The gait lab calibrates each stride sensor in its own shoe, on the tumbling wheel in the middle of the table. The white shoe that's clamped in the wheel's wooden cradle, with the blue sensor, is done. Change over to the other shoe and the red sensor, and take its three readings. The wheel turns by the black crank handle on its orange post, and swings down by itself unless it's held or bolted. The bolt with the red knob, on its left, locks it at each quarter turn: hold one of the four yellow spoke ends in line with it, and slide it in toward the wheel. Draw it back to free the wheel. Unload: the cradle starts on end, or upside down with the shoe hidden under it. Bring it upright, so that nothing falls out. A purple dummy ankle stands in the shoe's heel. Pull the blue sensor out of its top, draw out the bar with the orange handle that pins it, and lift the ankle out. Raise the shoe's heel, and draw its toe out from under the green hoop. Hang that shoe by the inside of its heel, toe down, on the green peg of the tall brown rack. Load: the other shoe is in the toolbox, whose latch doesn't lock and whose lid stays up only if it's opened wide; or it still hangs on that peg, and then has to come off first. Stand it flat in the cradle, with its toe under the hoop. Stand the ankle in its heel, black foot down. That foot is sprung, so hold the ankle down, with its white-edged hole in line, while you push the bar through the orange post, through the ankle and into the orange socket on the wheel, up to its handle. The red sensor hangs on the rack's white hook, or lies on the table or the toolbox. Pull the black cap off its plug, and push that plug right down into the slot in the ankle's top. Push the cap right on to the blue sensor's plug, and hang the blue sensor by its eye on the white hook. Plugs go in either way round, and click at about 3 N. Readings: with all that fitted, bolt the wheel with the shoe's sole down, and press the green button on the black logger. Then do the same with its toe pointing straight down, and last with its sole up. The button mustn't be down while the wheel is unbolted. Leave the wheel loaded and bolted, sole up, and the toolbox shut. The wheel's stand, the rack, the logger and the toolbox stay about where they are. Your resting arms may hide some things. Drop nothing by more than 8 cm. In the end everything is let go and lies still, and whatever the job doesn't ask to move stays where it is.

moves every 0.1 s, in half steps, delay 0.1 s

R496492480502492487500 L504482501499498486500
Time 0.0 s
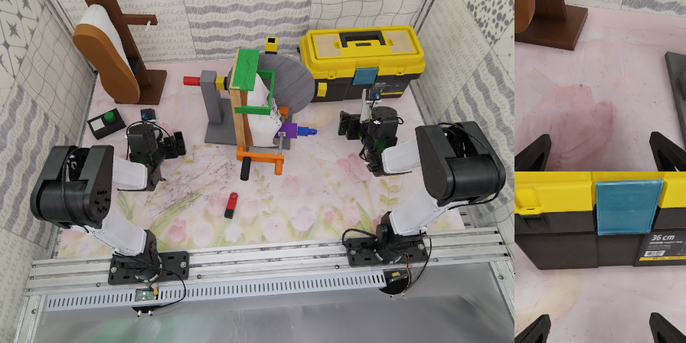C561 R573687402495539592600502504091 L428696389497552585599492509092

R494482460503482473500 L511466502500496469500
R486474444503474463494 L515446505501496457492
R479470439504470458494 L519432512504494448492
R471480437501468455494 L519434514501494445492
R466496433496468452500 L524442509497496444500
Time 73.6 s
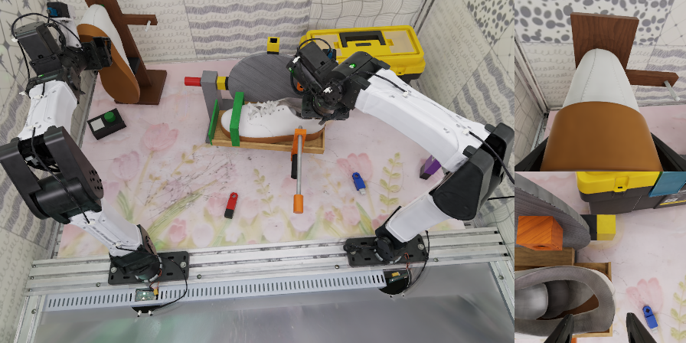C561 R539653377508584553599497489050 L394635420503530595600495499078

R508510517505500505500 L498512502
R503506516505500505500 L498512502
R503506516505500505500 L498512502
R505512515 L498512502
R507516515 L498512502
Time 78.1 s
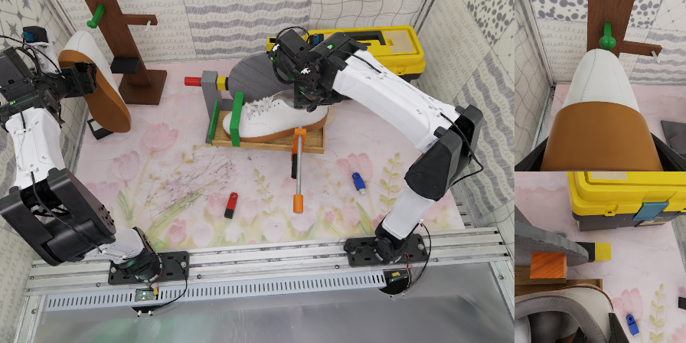C561 R538647384524580555597479489018 L391634395503538592599490501078

R496500501 L509442482518504511490
L509444486518504511490
L510446488518504511490
L508444488518504511490
L508444488518504511490
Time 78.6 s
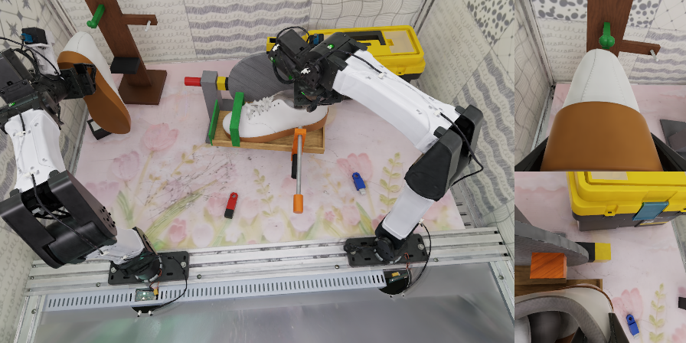C561 R538647384524580555597479489018 L391634394504538592600490500078

L506448491518504509490
L503460495514502507490
L500476502509502506490
L497492505
L497498505
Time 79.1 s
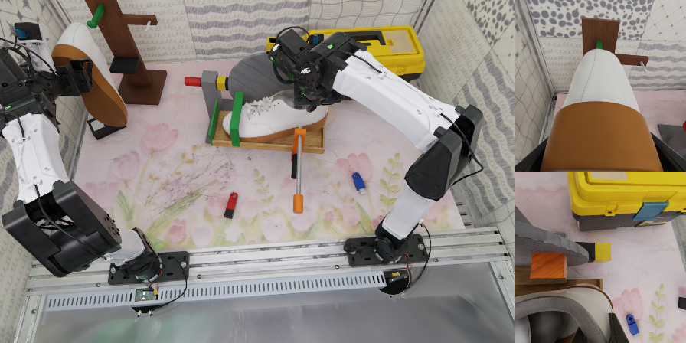C561 R538647384524580555597479489018 L393627392504531595600494497078

L496502503
L496504503
L496504503
L496504503
L496506503
L496506503
L496504503
L498504502
L498504500
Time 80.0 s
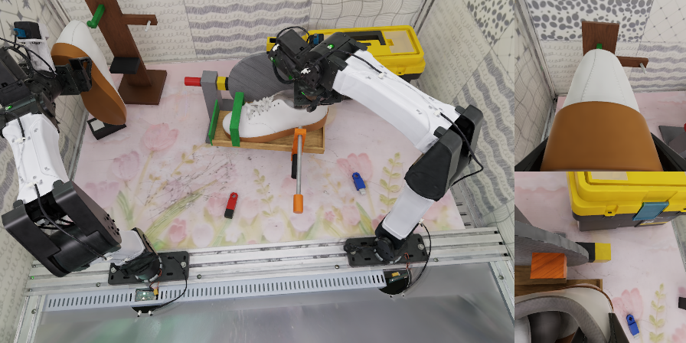C561 R538647384524580555597479489018 L393626392504530595600495497078

hold
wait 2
R525498495
R553496489498500498490
R580494484
R598488478497500495490
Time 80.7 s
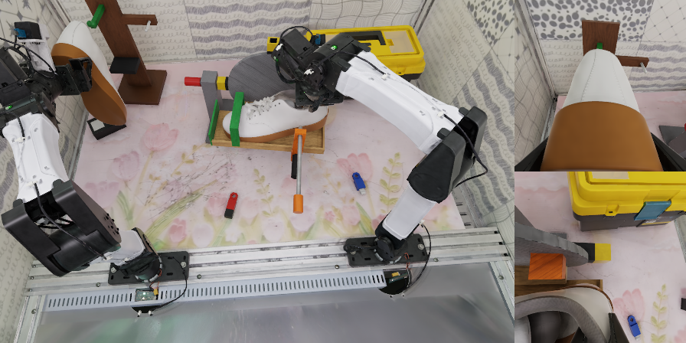C561 R539647384522581555598481489018 L393627392504530595600495497078

R607484476496500493490
R608486478496498491490
R580494484496498491490
R576494491499500494490
R580492500
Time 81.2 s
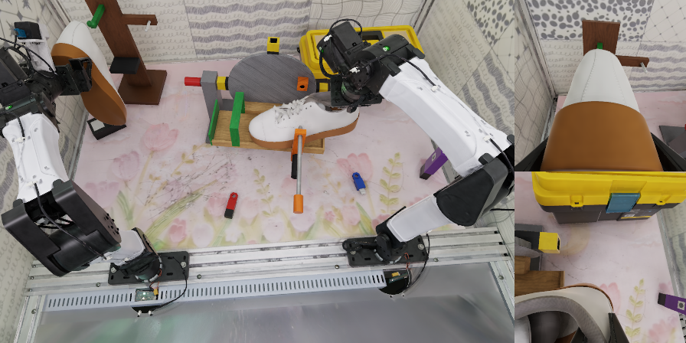C561 R557644378521583552598480492018 L392627392504531595600495497078

R574492503506506501490
R584484503508504500490 L519496482508502509490
R582480504509504502490 L538490464516506519490
R569484506509502502490 L545484458519508523490
R571478506510500500490 L553462459526512529490
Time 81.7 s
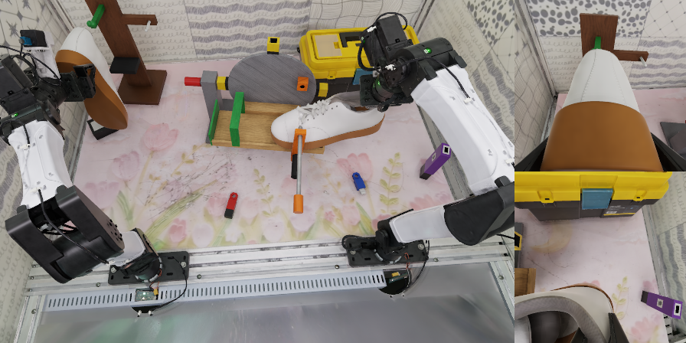C561 R573641376522583551598480491018 L395630389504530595600497497078

R571472508512500498490 L554448463532514536490
R563472510514498499490 L553454469531514534490
R563456510518496490490 L553460471529514533490
R557442511525492485490 L552464475527514533490
R562428514529492482490 L554466473527514533490
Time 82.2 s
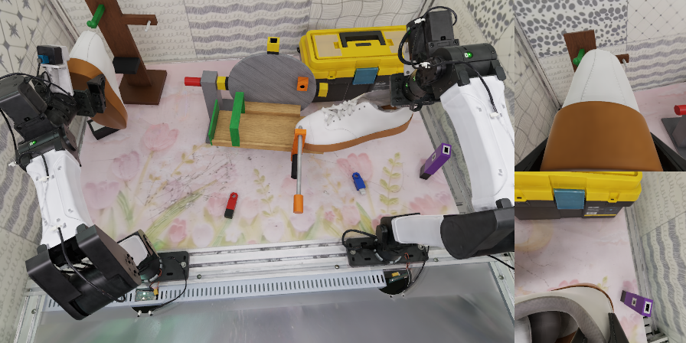C561 R586637373523582553597477493018 L403627381505519598599514493078

R547438519528496486490 L541466481524510526490
R550430523531496483490 L539464482524510528490
R554420524535494481490 L539464482526510529490
R568408521539492480490 L546468474527510533490
R555416521535496483490 L537468480524508528490
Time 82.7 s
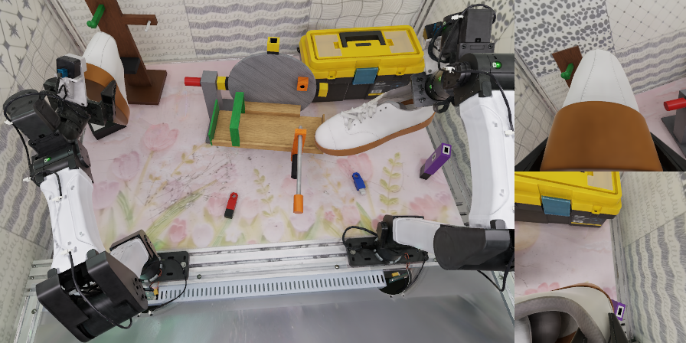C561 R595630371527575560595467499018 L411625377509510599595528488078

R552412524537494480490 L535464483526508529490
R552412526537490480490 L535464483527506531490
R566406523538490478490 L543468479530508535490
R582414530540490476490 L550466474532508538490
R586426540540488478490 L552462473537508543490
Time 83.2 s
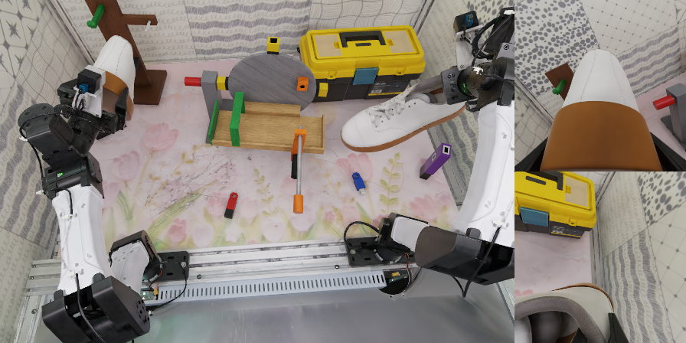C561 R607620370531565569591458499018 L419625373516502599589543485078

R568442543535488483490 L540462478532506536490
R543486552523492493490 L533462481531504534490
R522530559511496506490 L529462484531502534490
R519562562504502518490 L533468483534502536490
R521550551503508516490 L525470485528502529490
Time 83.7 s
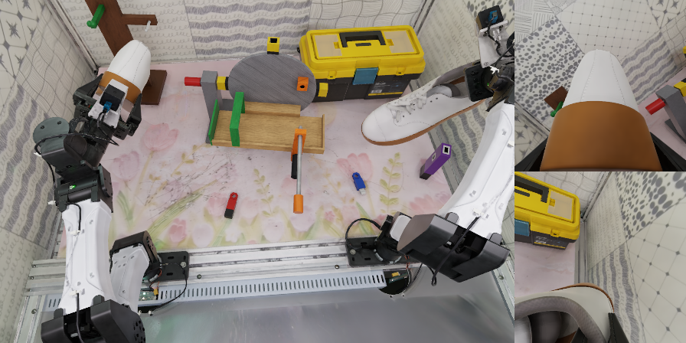C561 R615619373530559575588453501017 L428623370524493597579560485078

R522546549506514517490 L525466485530500529490
R522546549506518519490 L525464485531500530490
R524560550502522522490 L531464483533502534490
R527552543504522518490 L525466485530502529490
R529558541502522520490 L525466485530500529490
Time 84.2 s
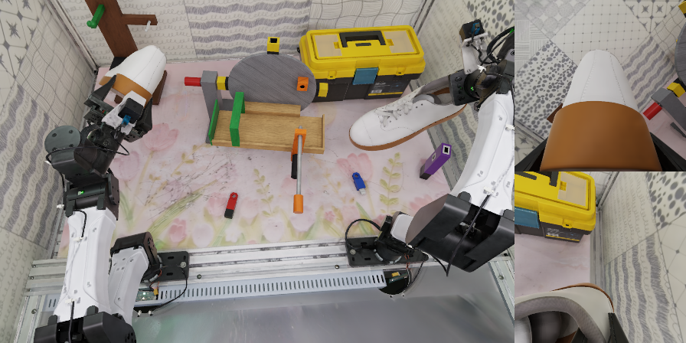C561 R614633379523568569593464504017 L434623368530487594569572487078

R527558541502524520490 L527466484532500528490
R526570548499524523490 L533468481535502532490
R523558542500522520490 L522468485532500526490
R522564540500524520490 L520466486532498526490
R522566538500526520490 L523464485534500528490
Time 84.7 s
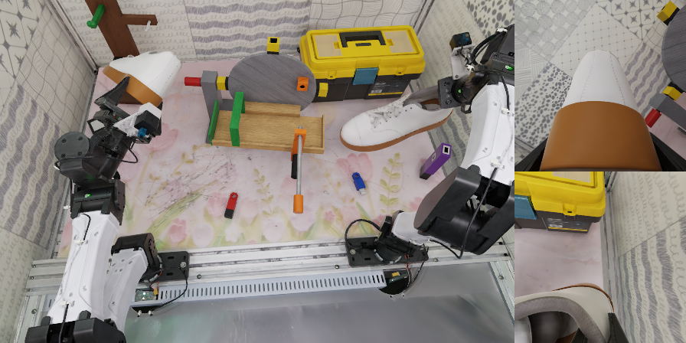C561 R615646384519576562597475501017 L440623366537483591558581492078

R521578545497526523490 L531466483537502531490
R522566538498524521490 L523468485532500526490
R521568534500522518490 L523468485532500528490
R519572533500522518490 L526470487535502530490
R517582535498522521490 L532472485537502531490
